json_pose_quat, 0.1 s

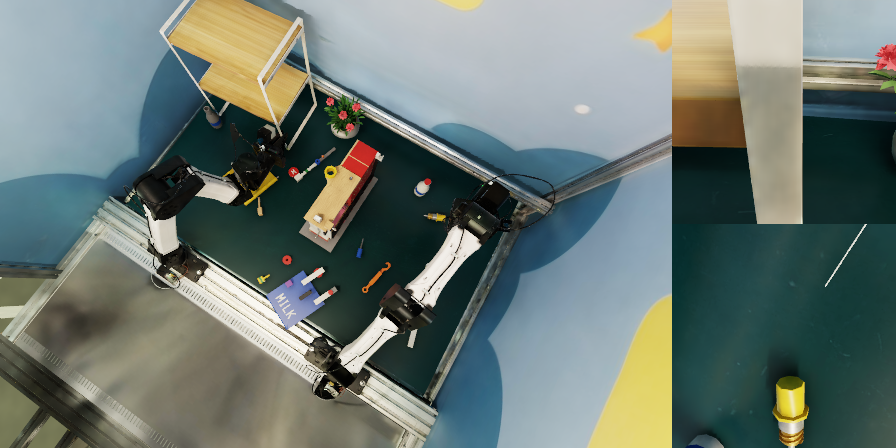R 550 -379 132, 33 -9 -94, -89 -36 -28, 43. L 503 221 98, 99 8 -9, 8 -100 3, 13. Camera 183 -180 1007, 18 11 -98, 53 -84 1
{"right": {"position": [0.550, -0.379, 0.132], "rotation": [0.060, -0.810, 0.561, -0.163], "gripper": 0.043}, "left": {"position": [0.503, 0.221, 0.098], "rotation": [0.017, -0.738, -0.041, -0.673], "gripper": 0.013}}

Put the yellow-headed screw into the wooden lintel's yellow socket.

{"right": {"position": [0.550, -0.380, 0.132], "gripper": 0.042}, "left": {"position": [0.502, 0.198, 0.100], "rotation": [0.007, -0.736, -0.011, -0.677], "gripper": 0.000}}
